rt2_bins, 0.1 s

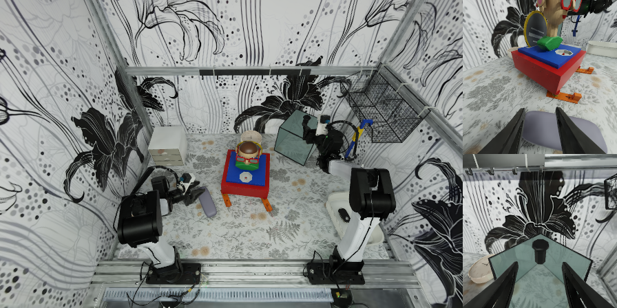R 579 -298 239, 99 12 -4, 12 -99 0, 69. L 329 233 94, 54 -80 -28, -83 -56 2, 44. Camera -137 80 901, 63 1 -77, 0 -100 -1

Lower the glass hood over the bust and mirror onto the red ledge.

0 128 128 128 128 128 128 68 128 128 128 128 128 127 134
